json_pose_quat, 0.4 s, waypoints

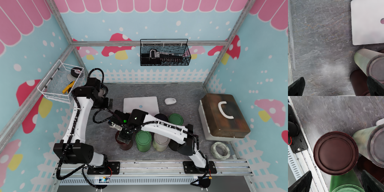R 150 158 194, 11 31 -94, 95 -32 0, 80. L 305 305 246, 32 0 -95, 0 -100 0, 99. Camera -115 47 878, 63 0 -78, -1 -100 0
{"right": {"position": [0.150, 0.158, 0.194], "rotation": [0.097, -0.800, -0.576, -0.136], "gripper": 0.080}, "left": {"position": [0.305, 0.305, 0.246], "rotation": [0.001, 0.987, 0.003, 0.161], "gripper": 0.099}}

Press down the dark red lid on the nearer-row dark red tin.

{"right": {"position": [0.142, 0.132, 0.202], "rotation": [0.089, -0.802, -0.578, -0.123], "gripper": 0.100}, "left": {"gripper": 0.100}}
